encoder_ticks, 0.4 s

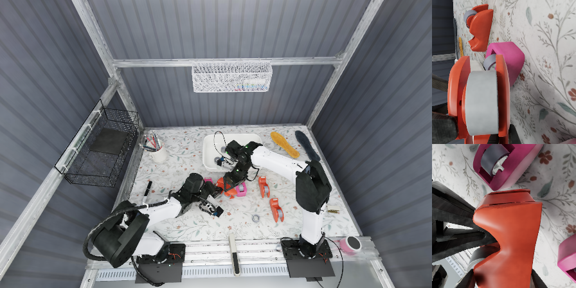R joints 41 112 92 -65 -27 2, 242 7 119, -26 40 -88, 58 -67 -47, 46. L joints -36 77 25 18 23 104, 241 50 90, 37 -76 -54, -27 47 -84, 9. Camera -121 66 886, 63 0 -77, -2 -100 -1
2512,3327,3090,1311,1740,2067,46,1643,2920,2334,2249,2312,3230,9

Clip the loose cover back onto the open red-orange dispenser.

2516,3337,3077,1331,1745,2072,1,1642,2910,2364,2217,2310,3226,0
